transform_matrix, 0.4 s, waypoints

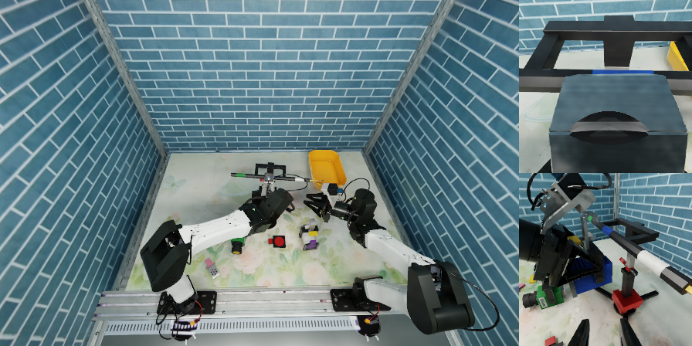R 292 -131 210, 44 89 -11, 90 -45 0, 27. L 337 16 192, 87 -6 -48, -6 -100 0, 67. Camera -127 61 877, 64 -2 -77, -2 -100 1
right matrix: 0.046 0.895 0.443 0.292 0.096 -0.445 0.890 -0.131 0.994 0.002 -0.106 0.210; gripper: 0.027
left matrix: 0.482 -0.065 0.874 0.337 -0.031 -0.998 -0.056 0.016 0.876 0.000 -0.483 0.192; gripper: 0.067

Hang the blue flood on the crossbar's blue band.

right matrix: 0.045 0.896 0.442 0.292 0.097 -0.444 0.891 -0.131 0.994 0.003 -0.107 0.210
left matrix: 0.498 -0.094 0.862 0.343 -0.041 -0.996 -0.084 0.005 0.866 0.007 -0.500 0.184; gripper: 0.026
